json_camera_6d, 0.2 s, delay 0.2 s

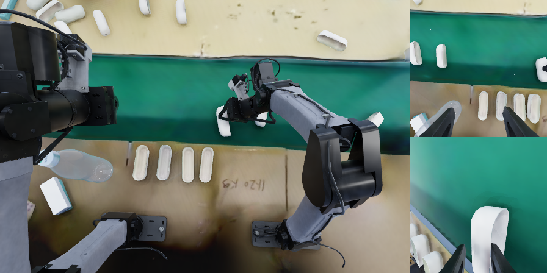R 67 -69 723, -61 17 77, 79 5 61, 31. L -217 -69 440, -2 -23 97, 100 -2 1, 59. Camera 702, 0 -27 -96
{"right": {"position": [0.067, -0.069, 0.723], "rotation": [-0.066, -0.985, 0.162, 0.790, 0.048, 0.611], "gripper": 0.031}, "left": {"position": [-0.217, -0.069, 0.440], "rotation": [-0.017, -0.974, -0.226, 1.000, -0.020, 0.012], "gripper": 0.059}}

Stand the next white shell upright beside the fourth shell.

{"right": {"position": [0.071, -0.062, 0.729], "rotation": [-0.065, -0.981, 0.181, 0.804, 0.056, 0.591], "gripper": 0.000}, "left": {"position": [-0.217, -0.069, 0.440], "rotation": [-0.017, -0.974, -0.226, 1.000, -0.020, 0.012], "gripper": 0.060}}
